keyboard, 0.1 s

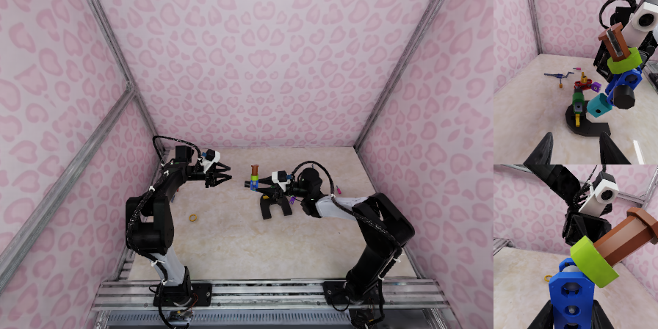R 42 646 454, -99 -1 12, 12 -22 97, 32. L -83 639 511, 97 19 14, 15 -4 -99, 43. Camera 872, -1 75 66, 100 1 0

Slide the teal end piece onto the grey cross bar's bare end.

R> a1 r1 w4 i4 e1 x32 L> d1 r3 w7 k4
